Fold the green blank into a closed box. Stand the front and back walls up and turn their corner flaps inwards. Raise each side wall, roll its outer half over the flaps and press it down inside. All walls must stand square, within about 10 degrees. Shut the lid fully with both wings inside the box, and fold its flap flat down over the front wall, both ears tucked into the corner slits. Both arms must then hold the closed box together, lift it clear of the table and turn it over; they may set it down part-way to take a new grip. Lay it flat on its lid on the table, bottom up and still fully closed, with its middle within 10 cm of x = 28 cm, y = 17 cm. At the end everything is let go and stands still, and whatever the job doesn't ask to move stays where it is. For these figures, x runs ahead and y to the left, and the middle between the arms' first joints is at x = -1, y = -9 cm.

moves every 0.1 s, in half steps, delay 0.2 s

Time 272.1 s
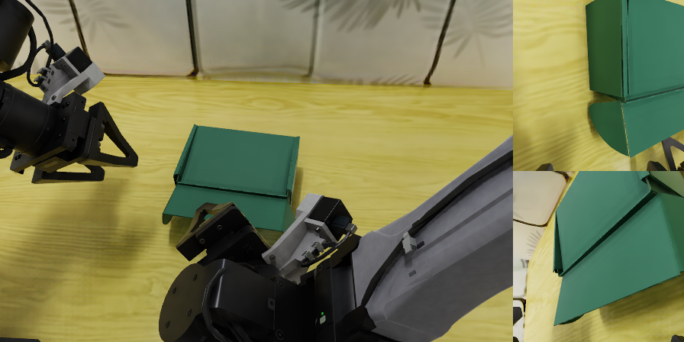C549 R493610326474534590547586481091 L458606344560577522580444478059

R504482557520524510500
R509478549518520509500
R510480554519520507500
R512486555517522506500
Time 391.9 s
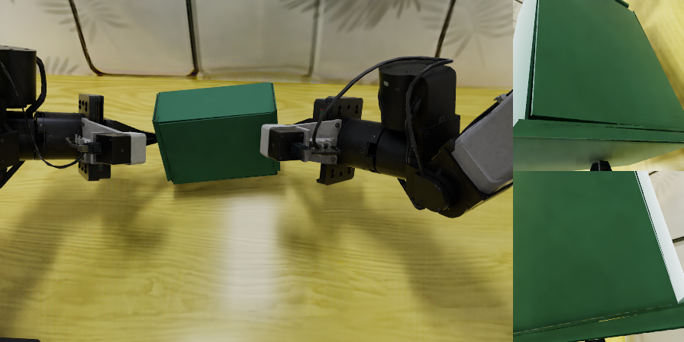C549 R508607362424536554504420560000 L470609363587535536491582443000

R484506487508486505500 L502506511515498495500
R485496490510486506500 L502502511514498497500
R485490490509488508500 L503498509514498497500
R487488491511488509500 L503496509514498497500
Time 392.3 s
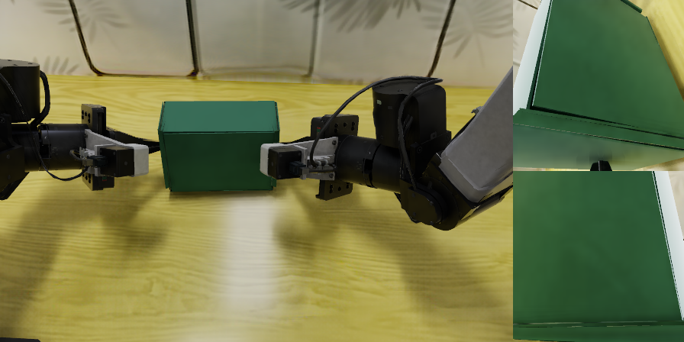C549 R508613362424538553502420560000 L470612363587533537492583445000

R487488494511488509500 L503502507511498498500
R487490494509488508500 L504504505509498497500
R489490495507488507500 L503504502507500497500
R490492494506490506500 L506504499505502496500
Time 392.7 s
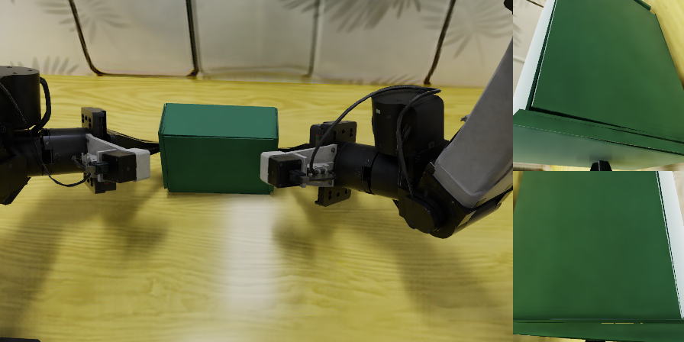C549 R508614362423536552502419559000 L469613364586532540493585448000

R493496493506490506500 L507504497504504498500
R493500493504490505500 L507506497
R494502491502490504500 L505506496
R494506491501492503500 L506508494
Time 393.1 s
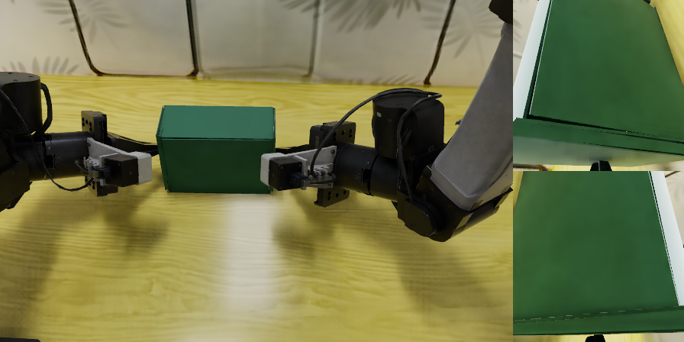C549 R507614362421533552503418557000 L469614365585531542493586449000

R495502490501492503500 L504506493
R498500489499492502500 L502504494
R499498490499492502500 L500500493
R502496489497492501500 L497498493
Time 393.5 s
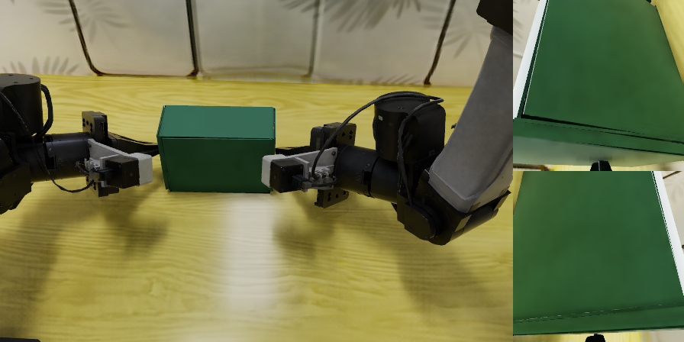C549 R508614362421532553504417556000 L469614365585531542494586450000

R505496489497492501500 L495498492
R506496490497494501500 L493498493
R509496489 L490498494
R513494491 L487498494
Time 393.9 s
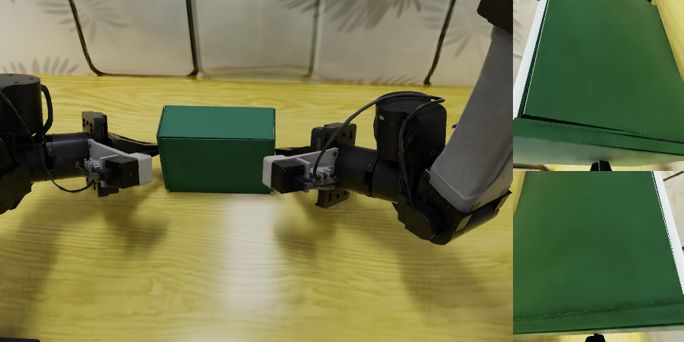C549 R507614361420532551503417556000 L469615365586531541494586450000

R520494494 L483496496
R525492497 L477496499
R532490502 L473494502
R533490507 L472496506
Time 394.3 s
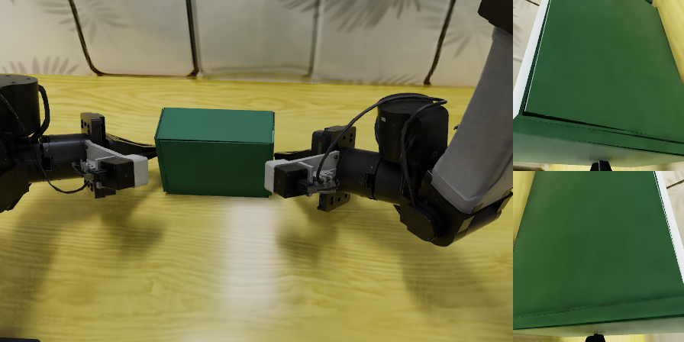C549 R507615359418532547501418557000 L469614364587530538493586449000

R530490512501508498500 L474498507502494501500
R531492518502512497500 L476500511501492503500
R533492519502514497500 L475502513501490503500
R532492521502514497500 L475502513501490506500
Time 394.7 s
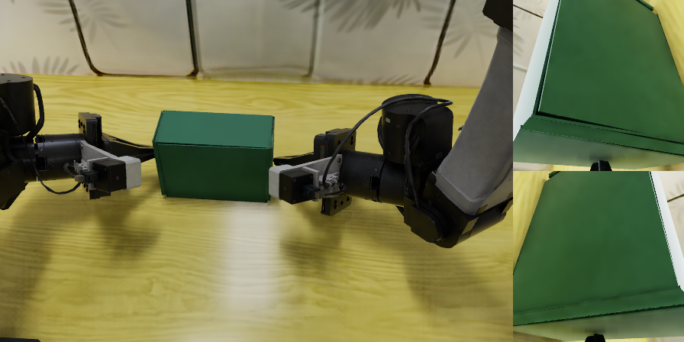C549 R507614357415531543499418557000 L468613362589528536493586450000

R532492521502514497500 L477504514501490506500
R526496519500512496500 L481504511500492504500
R519504512498510496500 L486506507498494503500
R513510506496508495500 L491506506498494503500
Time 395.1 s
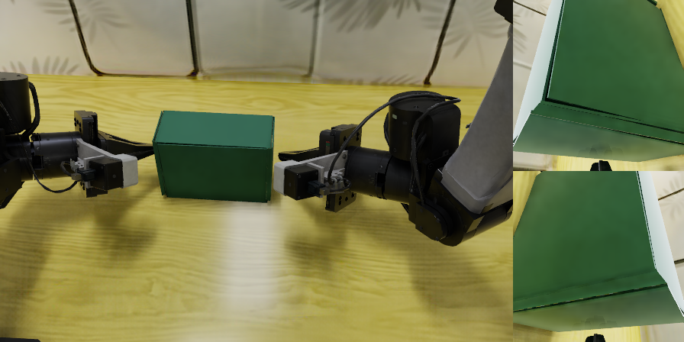C549 R509612359416530546501417555000 L467613363588528538493587451000

R511510505498506496500 L495504504
R506506506 L497502505
R504500505 L497502505
L498502503
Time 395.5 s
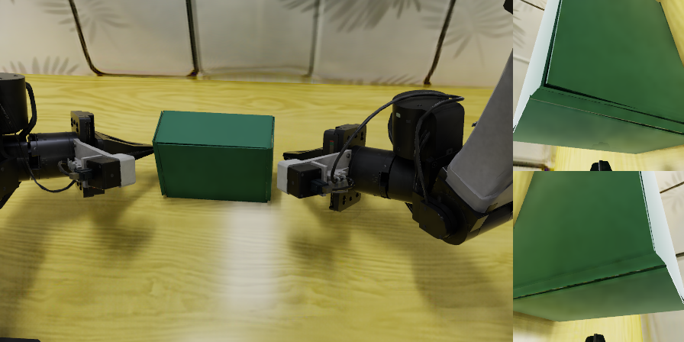C549 R511613359418532547501418557000 L466613364588529538493586450000

hold
hold
hold
hold
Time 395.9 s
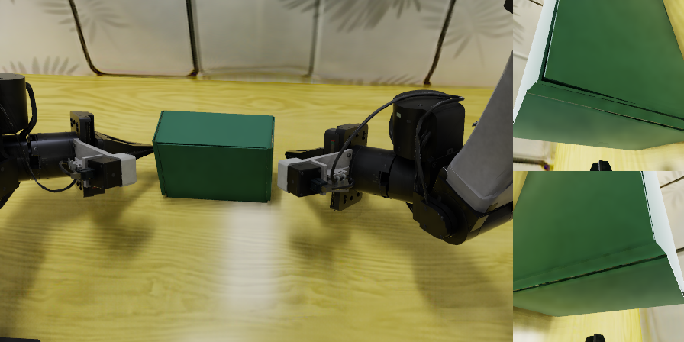C549 R511614360419532548501418557000 L465614364587530539493586449000

hold
R500500500484500502500 L498500499486500500500
R503500499470500502500 L497500498471500500500
R503500499456500505500 L497502498457500501500
R498500499448498507500 L496504502450500501500
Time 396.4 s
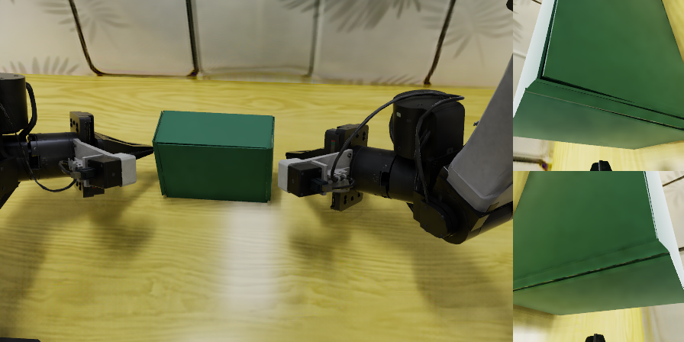C549 R512614359420535548501420560000 L465614363586533538493584446000

R494508494441496507500 L495512497442500501500
R494514487436494507500 L496516488435500501500
R492514483434494507500 L496514483433502500500
R491512480434494507500 L500510481435502498500
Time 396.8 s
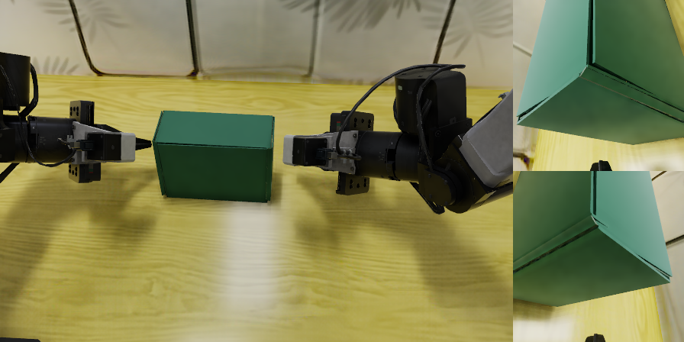C549 R513612362420543542503434575000 L464614366585542532492571430000

R490508479434494510500 L501506479436502497500
R490506479434494510500 L503506476436502497500
R490504479436494511500 L503506476434502496500
R488504478434494510500 L505510474432500494500
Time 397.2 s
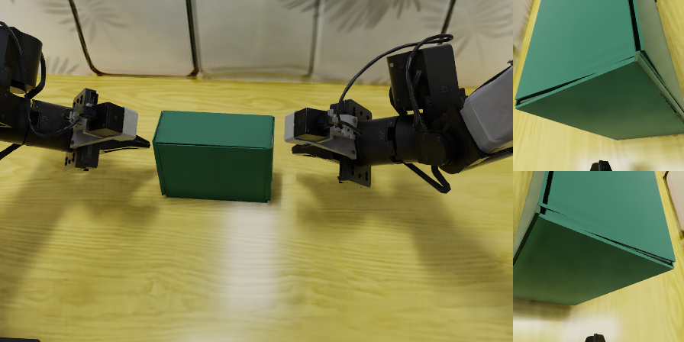C549 R513613363419552528505458591000 L464614367583552521491549414000

R490508475432494509500 L504514472428500494500
R490516472431494508500 L505512470428500494500
R492522469426494507500 L506506473429498492500
R493524467426496507500 L506502473429498492500
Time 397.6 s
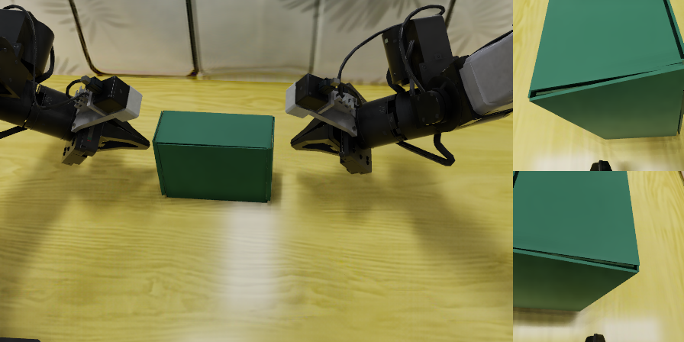C549 R513611364418555516505480598000 L464616367582557507490526404000

R492518469425496509500 L507500471429498492500
R492514469427496510500 L506500473427496491500
R493512470427496510500 L507498471427496491500
R493510467427496510500 L505496470427496491500
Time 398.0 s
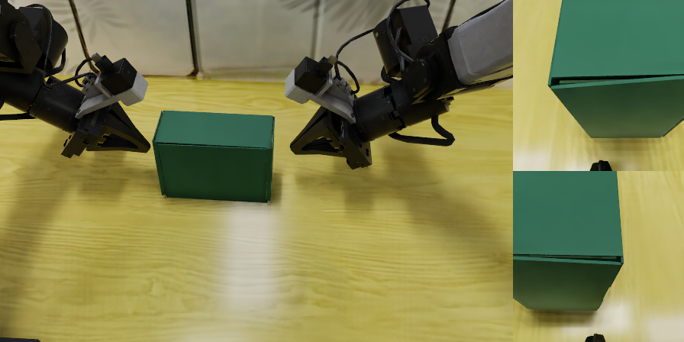C549 R513613365417556501506506600000 L463618367581559493491501400000

R490508467425498509500 L509494470427494491500
R487506465425498509500 L513490473427494491500
R484504466424500511500 L516490472426494493500
R486502467422500510500 L519488474423494493500
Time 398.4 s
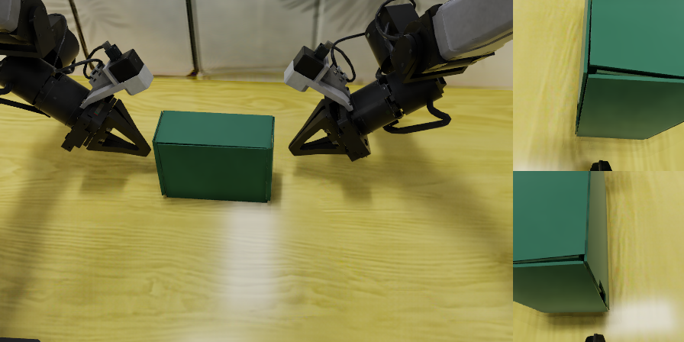C549 R512614365417554489505528596000 L464619366580557480491478403000

R485500469422500510500 L520486472423494493500
R486496470422502510500 L520484472423492493500
R489494469437502509500 L518484471438492493500
R492494469451502509500 L517482473452492493500
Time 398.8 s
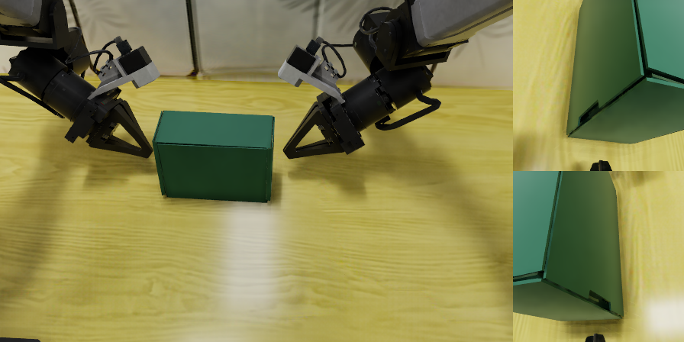C549 R510616366416548475504551586000 L464621366580551468493455411000

R494494472464502508500 L515482476464494493500
R494494480471502508500 L515484484471494493500
R493496486476502508500 L515488488473494494500
R493498488477504506500 L515490488475494494500
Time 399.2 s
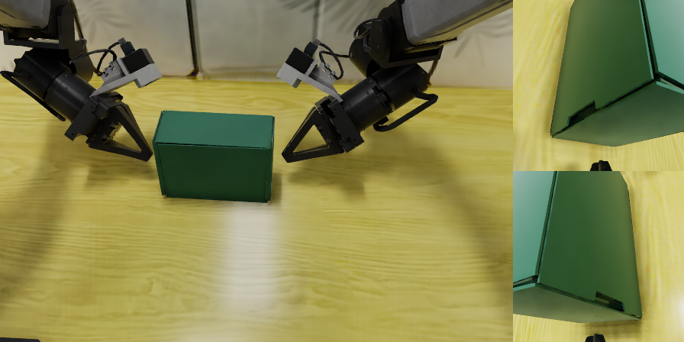C549 R510616363416545470504561580000 L464620364580547464494446416000

R495498490480502506500 L512492489477496495500
R497498491485502505500 L508492488483496496500
R499496494492502502500 L504492493489498498500
R499498497 L502494497
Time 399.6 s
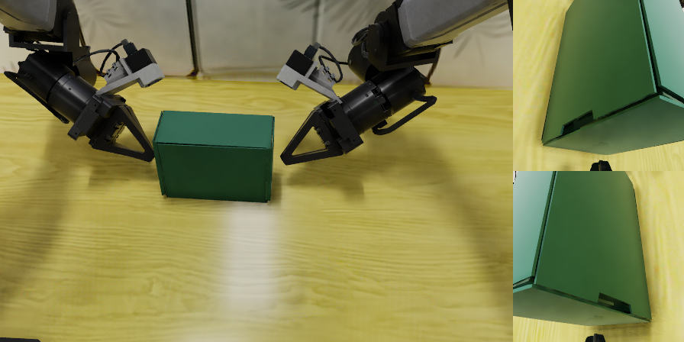C549 R509616362415540467503567574000 L466620363582542461494439421000

hold
hold
hold
hold
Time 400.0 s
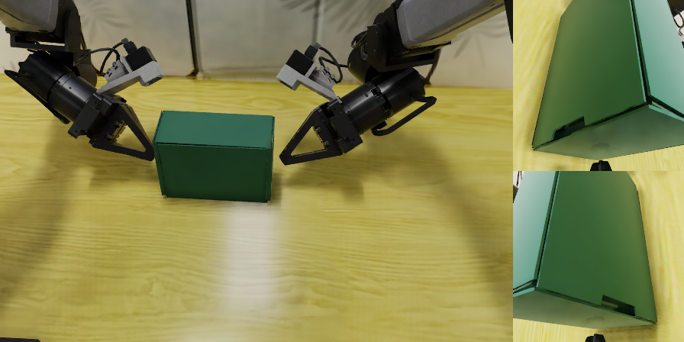C549 R509615362414539467503569573000 L466618363583540461494437423000

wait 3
R497500493503502499500 L503502499502504501500
R493500488502504501500 L506502499502506501500
R489498488503506499500 L507502497502508501500
R483486501508504503500 L506502494499506502500
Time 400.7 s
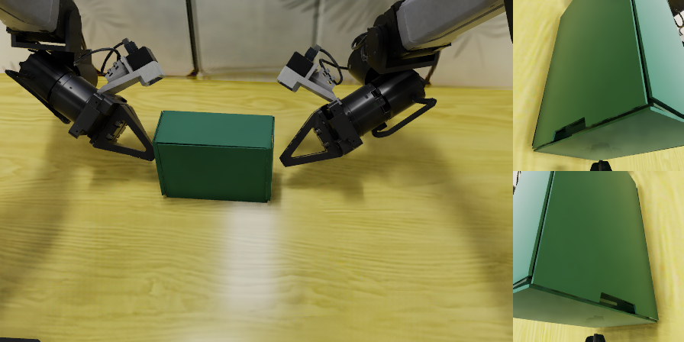C549 R510618360414539467506572569000 L467619363582541460493437422000

R481476511514504504500 L506502494
R478474512516500505500 L504502493
R480476506514498504500 L503500495
R481476504511498505500 L502500497
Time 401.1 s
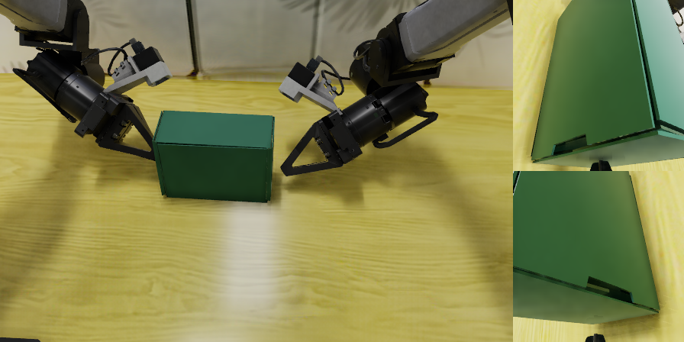C549 R509619360413540469508572569000 L469619363582540458492437423000

R482476505511498505500 L504500498
R483476504511498505500 L504500498
R482476503511498505500 L504500498
R483476504511496505500
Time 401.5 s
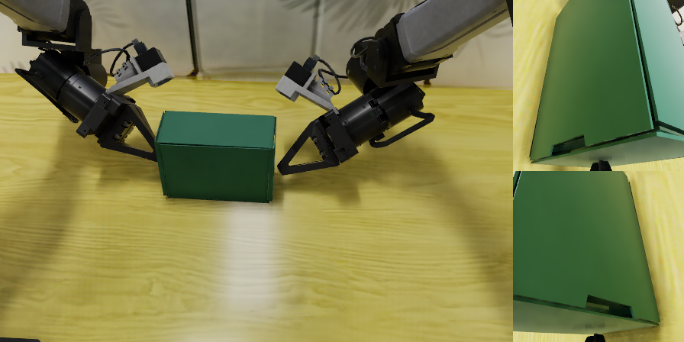C549 R509619361413540470509572569000 L469619362581540458492437423000

R484476502511496505500
R484476502511496505500
R486476503511496505500
R486476503511496505500
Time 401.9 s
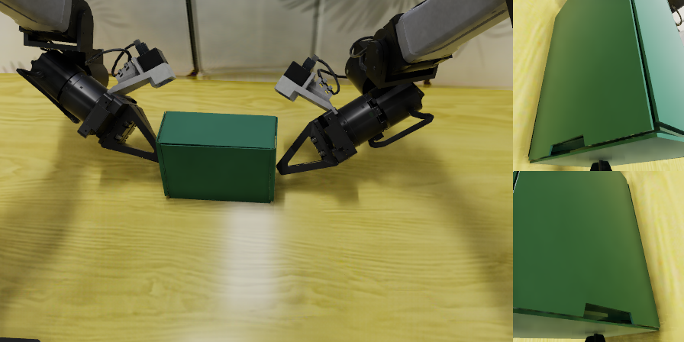C549 R508619361413540470509572569000 L469619362581540458492436423000

R486476503511496505500
R486480503511496505500
R487486501508498505500
R488492500505498503500
R489496498 L504498500
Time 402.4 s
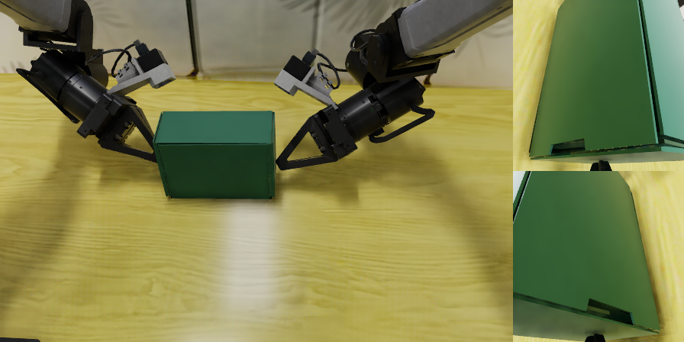C549 R508616361413541471509570571000 L469619362581541458492436423000

R492498497 L504498500
R492498497 L504498500
R492500497 L504498500
R492500497 L504498500
R492500497 L504498500
R492500497 L504498500
R492500497 L504498500
R492500497 L504498500
R492500497 L506498502
R492500497 L504498500
R491496499 L507496500
R489494498 L507492500
R488480500505498503500 L507480500507500497500
R488468500508498503500 L507466500509500497500
R487452501514496504500 L504448500517500496500
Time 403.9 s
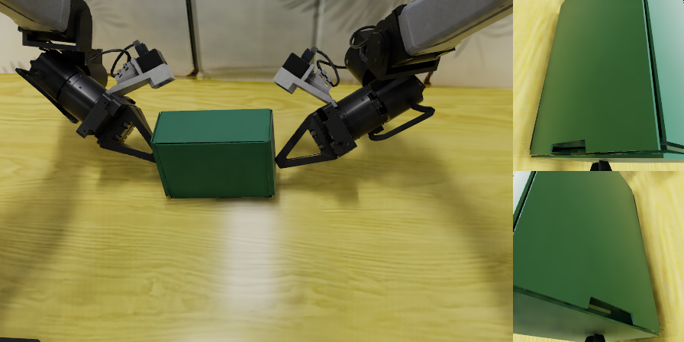C549 R508615361414541471509569572000 L468619362580542457493436423000

R486442503518496502500 L504430500523498494500
R490460501513498501500 L508436503520496491500
R493480500507498500500 L510452506514496490500
R496498500 L513470506506496490500
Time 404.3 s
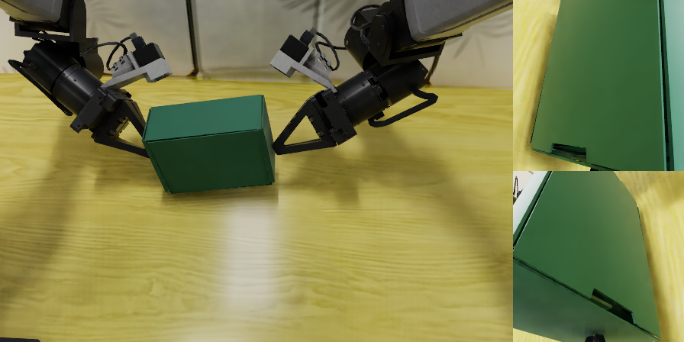C549 R506607362413542474507562578000 L467614362579546459493442419000

R495508497 L514478504504496491500
R495508497 L514478504504496491500
R497508498 L514478504504496491500
R497508498 L514478504504496491500
R497508498 L514478504504496491500
R497508498 L514478504504496491500
R497508498 L514478504504496491500
R497508498 L514478504504496491500
R497508498 L514478504504496491500
R497508498 L514478504504496491500
R490502501506498499500 L507470504514494490500
R483498504516496498500 L501462506524494489500
R480492506525496497500 L497452508534492488500
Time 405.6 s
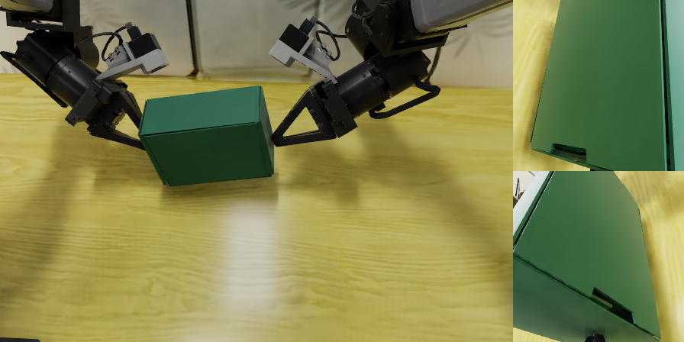C549 R506606362413543474506561579000 L467613362579547460493443418000

R479486510533496497500 L495448516541492488500
R474488514537494498500 L492458516544492488500
R469494518539494499500 L486472517545492489500
R465502521540492500500 L484480518547492490500
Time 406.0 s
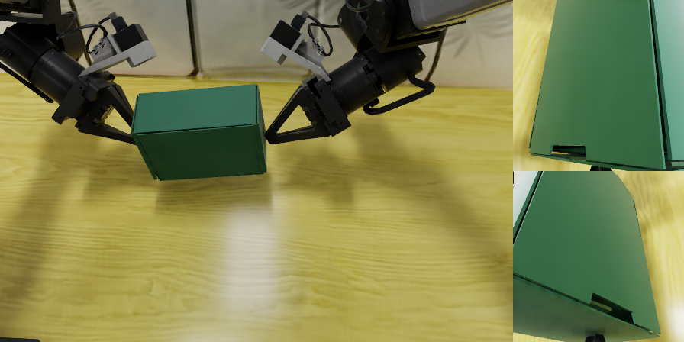C549 R503603361415547477505550586000 L464608361580551469495454411000

R465502521542492501500 L483482520550492489500
R465498525547492501500 L481480521553494491500
R465496525550492504500 L480480523556496491500
R464492527552490505500 L479480525558496492500
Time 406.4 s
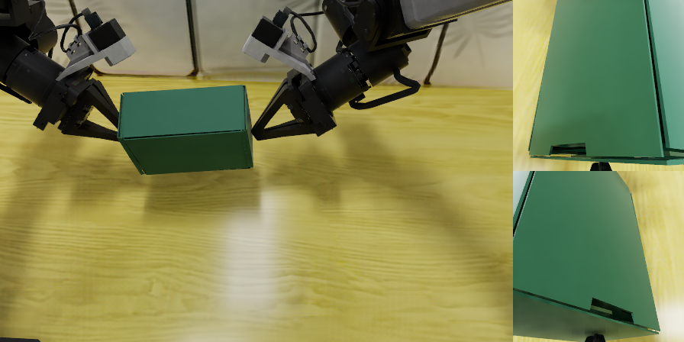C549 R498603362417552482502536593000 L459606360582554482500469405000

R463492528552490505500 L479482525558496492500
R459494531552490505500 L477484525558496495500
R456496531553488506500 L473484528560496496500
R453496532555488507500 L471486527562496497500
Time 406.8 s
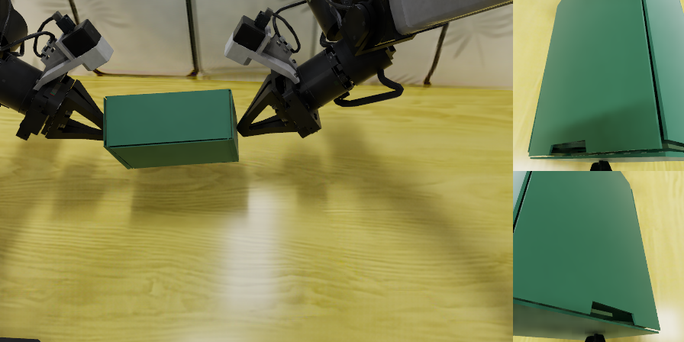C549 R493603363418555488498518598000 L455605360582556496504488401000

R451494532557488508500 L468486527563496498500
R451496532556488510500 L468486527562496500500
R450496534556488510500 L467486529564496501500
R450500534556488510500 L467484529564496501500
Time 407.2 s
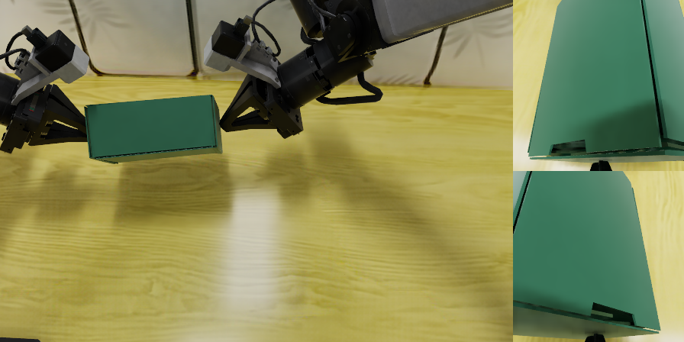C549 R487602365418556495491496600000 L449605361581557512509509401000

R450504534556488510500 L467484526564496503500
R451512532553488510500 L467480526564498503500
R452520534551488509500 L468478527564498503500
R452530534550490508500 L468476527564498503500
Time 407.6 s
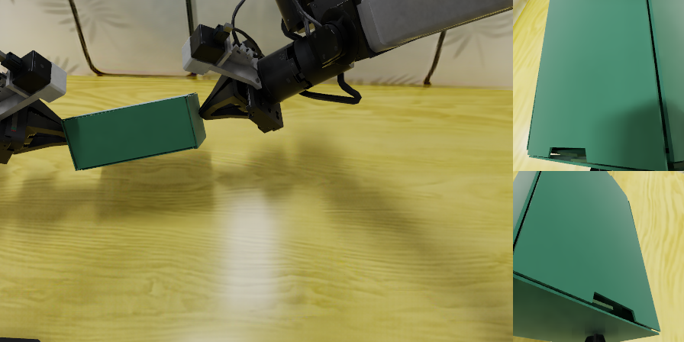C549 R479598367414551503485468594000 L441607361578555530514532406000

R455538533549492505500 L468472524566498504500
R461546532546494503500 L471474527566500504500
R466552531543496504500 L475476527563502505500
R473558528537498502500 L481480526559504505500
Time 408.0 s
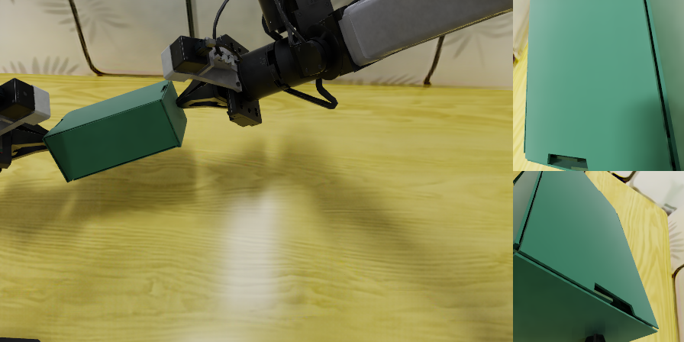C549 R472598369411545508481448583000 L435609361573552545517550415000

R478560524532500502500 L484478525556506505500
R481558521526500500500 L487474525552506505500
R488560519522502500500 L492474523546508503500
R493564515516502498500 L497480519539508502500
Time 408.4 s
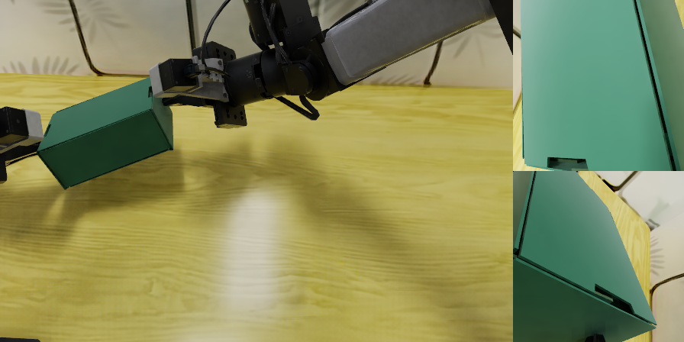C549 R469599371409540512481436574000 L432610362570548553517562423000

R495568511512504496500 L499486516536510499500
R495570508510504495500 L500490512532508499500
R496566507506504494500 L501486513529508500500
R500562504504504493500 L502480511527508498500
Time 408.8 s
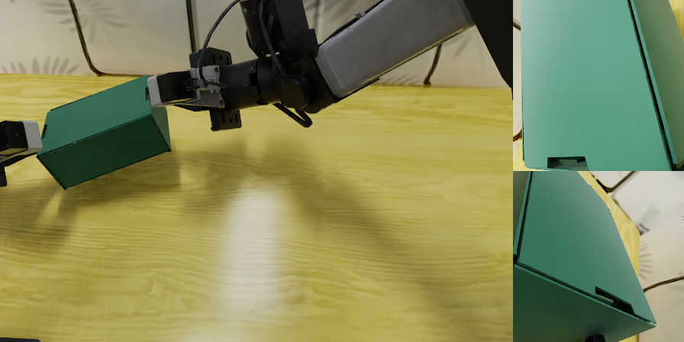C549 R468601372408537514482430569000 L431612362569544557516568429000

R501558503502504494500 L504476512524510499500
R502558501500504493500 L505476510523510498500
R502560501498502492500 L506476509520508499500
R503560499497502491500 L505476508518508497500
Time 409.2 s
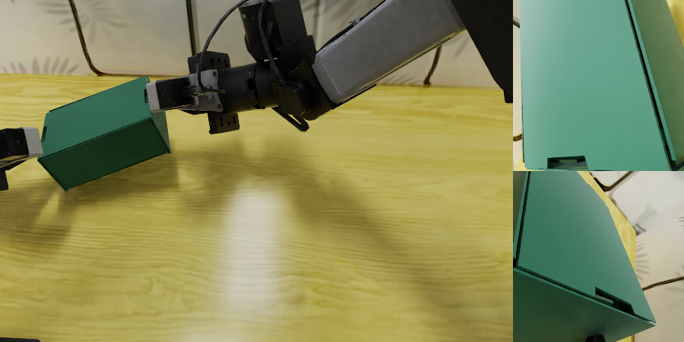C549 R467602373408536516483427567000 L431612363569543559515571431000

R502554497495502492500 L506478506517508496500
R502536494496500495500 L509480504514508497500
R497508493 L509488501509506497500
R492486497502496504500 L506498499
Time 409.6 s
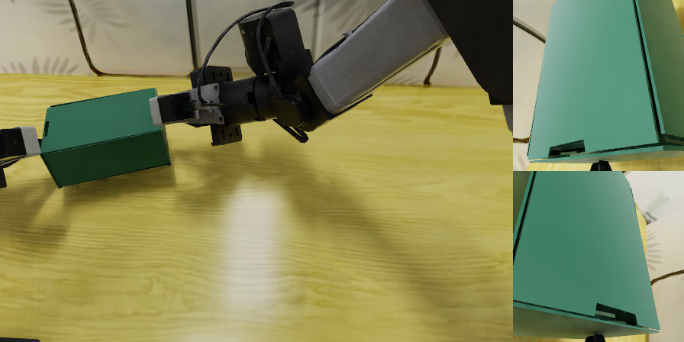C549 R469611373411541517481430569000 L431609364570538560514576436000

R489476498504496505500 L502506497
R489476498503496507500 L502510494494500498500
R489476498503496507500 L502512494491500499500
R489476498503496507500 L502512494491498499500
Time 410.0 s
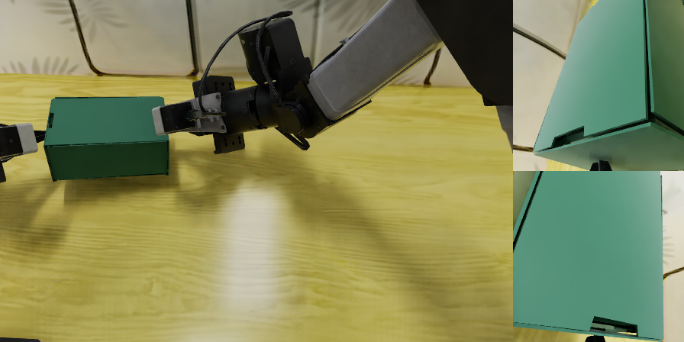C549 R469612373411542518481430569000 L431607365572535561513579440000

R491476496503496507500 L502512494491498499500
R491476496503496507500 L502512494491498499500
R489476498503496507500 L502512494491498499500
R491476496503496507500 L502512494491498499500
R488490497506496506500 L500528496493498500500
R488502497509496508500 L499542494496498500500
R488504497509496508500 L500544493
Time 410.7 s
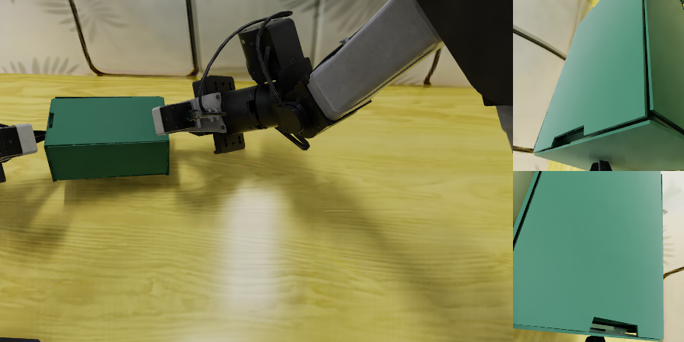C549 R469613373411543518481431569000 L431608365572534560513579440000

R485500497511494509500 L497538493498496503500
R483488501512494510500 L493528500501496506500
R482480503512496510500 L493524503500496504500
R483484501510496511500 L494528501496496502500
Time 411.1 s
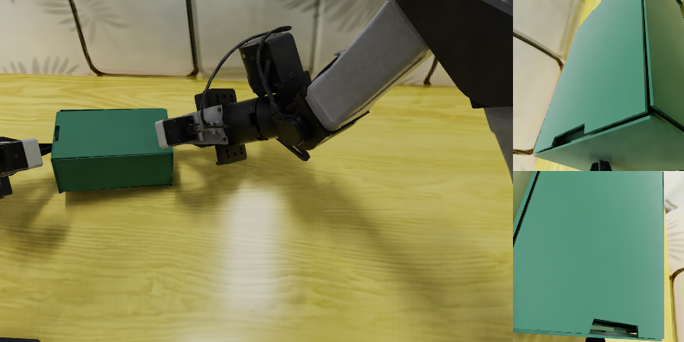C549 R469618373411543518480430569000 L432613364573533560513580441000

R484488499508496510500 L497528498495496504500
R485490497506496509500 L498528496493496503500
R486494496505494508500 L497528493492496502500
R489498495504494505500 L499530494492496502500
